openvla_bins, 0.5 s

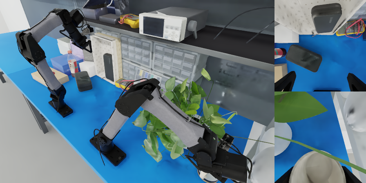R 300 276 610, 50 35 79, 65 45 -61, 78. L -333 -278 1019, 32 54 78, 73 39 -57, 92. Camera 663, 0 -82 -57

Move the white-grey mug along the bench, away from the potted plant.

94 94 49 132 136 125 201 128 128 128 128 128 128 255
